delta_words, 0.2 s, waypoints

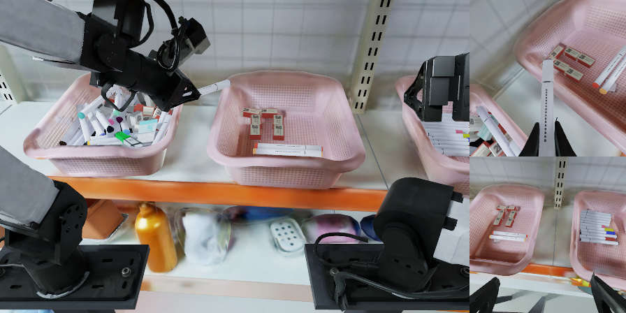R 258 191 352, -2 54 84, 100 1 2, 92. L -87 289 558, 56 59 59, 60 21 -77, 13. Camera 425, -1 62 78, 100 2 0

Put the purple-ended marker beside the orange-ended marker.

R right 0 tipaway 0 open 1 L right 68 down 7 near 28 tipaway 4 cw 18 tipleft 5 close 13
